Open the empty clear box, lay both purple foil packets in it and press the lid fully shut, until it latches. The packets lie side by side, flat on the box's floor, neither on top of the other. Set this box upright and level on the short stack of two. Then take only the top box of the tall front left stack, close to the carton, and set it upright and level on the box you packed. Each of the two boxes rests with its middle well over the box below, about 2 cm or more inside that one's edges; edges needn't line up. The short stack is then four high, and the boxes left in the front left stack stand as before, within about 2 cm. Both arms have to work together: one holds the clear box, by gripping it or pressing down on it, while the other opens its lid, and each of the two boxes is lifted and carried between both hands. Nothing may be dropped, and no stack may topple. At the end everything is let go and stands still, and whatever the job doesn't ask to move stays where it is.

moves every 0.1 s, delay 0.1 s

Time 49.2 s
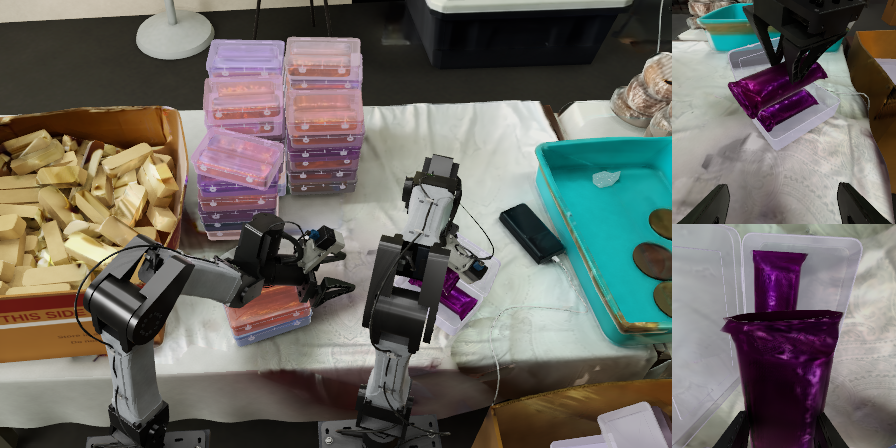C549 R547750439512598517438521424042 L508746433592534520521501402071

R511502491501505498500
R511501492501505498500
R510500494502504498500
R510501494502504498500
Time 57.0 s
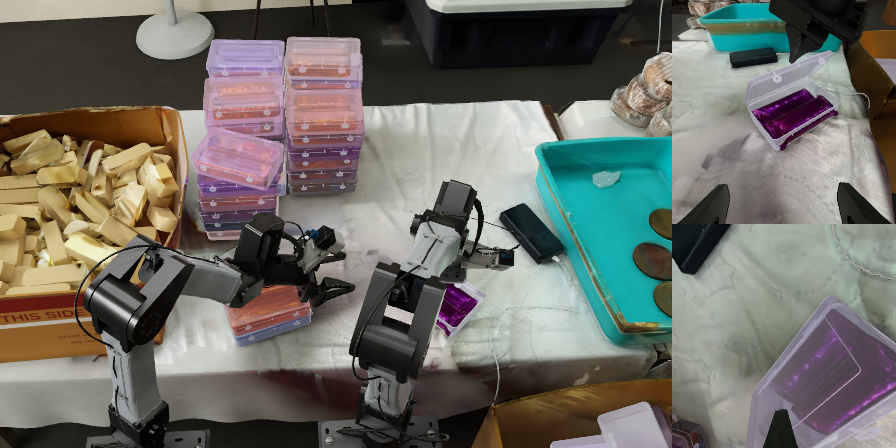C549 R557751438527588540491543410000 L508746433592534520521501402071

R473530478505484495500
R477528481503487497500
R480531484501488498500
R482532490503489498500
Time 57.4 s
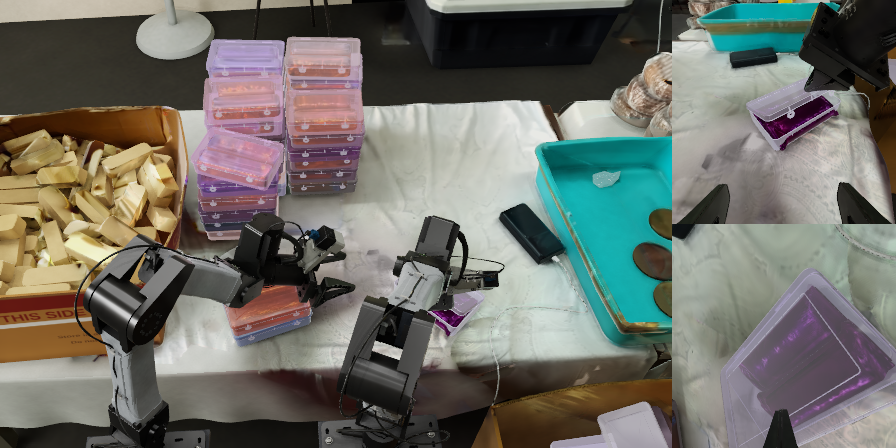C549 R551760433526583549506549413000 L508746433592534520521501402071

R481539483496492501500
R481543475490494504500
R480548470485496506500
R480547467484496507500
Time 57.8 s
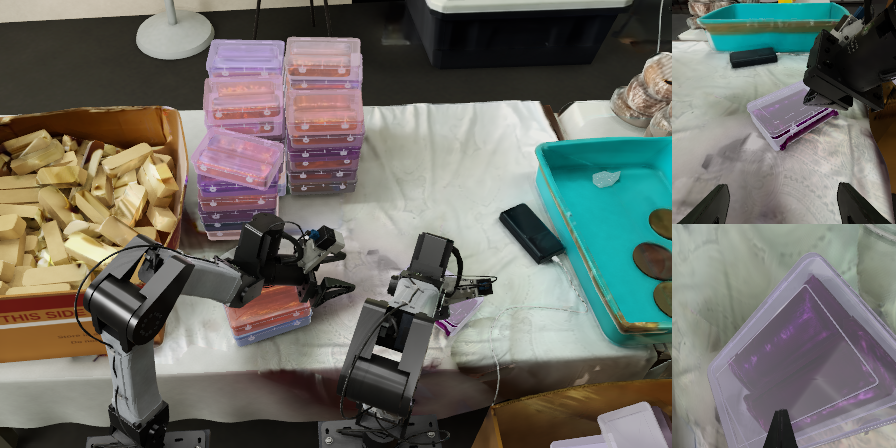C549 R549768431524583550510549413000 L508746433592534520521501402071

R482537469486497506500
R482534469487497506500 L512508503495500502522
R482533470487497506500 L525516505490499505522
R482533470487497506500 L523515507491499505511
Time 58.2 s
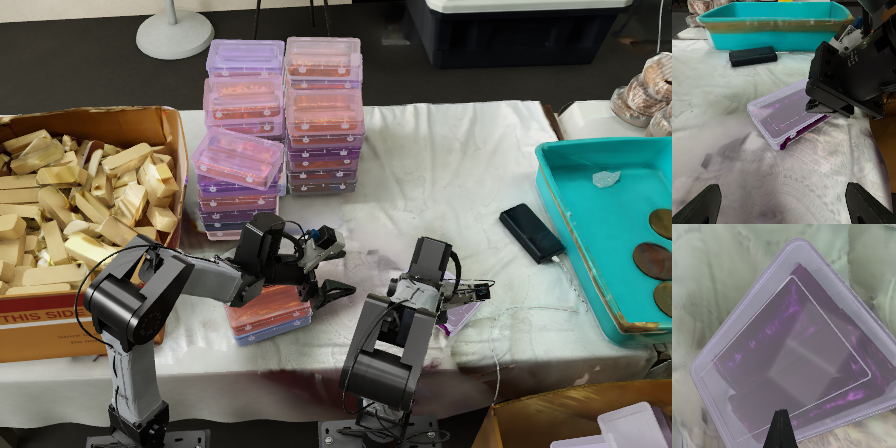C549 R549768431524583550511549414000 L510747434591536518520498402092

R488519474491495504500 L522517504490498506500
R494506477495492502500 L521517505489497506500
R497496481498490500500 L525518506487497507500
R505484488504487498540 L527522505485496508500
